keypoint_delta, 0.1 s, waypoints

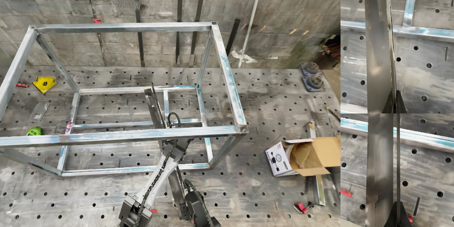R 92 900 70, -20 85 49, 95 6 30, 3. L 15 874 332, -19 80 56, 97 8 22, 4. Camera 983, 2 87 49, 100 -2 0

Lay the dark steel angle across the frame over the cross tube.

R498482512510484530502481527 L504483513492475529501478528
